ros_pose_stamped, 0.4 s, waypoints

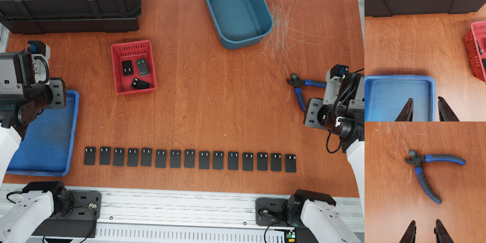R 255 -340 111, 44 -7 -89, -14 -99 1, 26. L 281 315 136, 55 3 -83, 4 -100 -1, 30. Camera 8 4 855, 26 -1 -96, 4 -100 2
right_pose: {position: {x: 0.2545, y: -0.3404, z: 0.1107}, orientation: {x: 0.971, y: -0.068, z: 0.229, w: 0.019}}
right_gripper: {position: 0.0261}
left_pose: {position: {x: 0.2812, y: 0.3152, z: 0.1356}, orientation: {x: -0.957, y: -0.017, z: -0.288, w: 0.013}}
left_gripper: {position: 0.0301}

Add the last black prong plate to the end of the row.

right_pose: {position: {x: 0.2889, y: -0.3508, z: 0.1313}, orientation: {x: 0.952, y: -0.080, z: 0.294, w: 0.027}}
right_gripper: {position: 0.0258}
left_pose: {position: {x: 0.2887, y: 0.3364, z: 0.1316}, orientation: {x: -0.955, y: -0.056, z: -0.292, w: 0.020}}
left_gripper: {position: 0.0303}
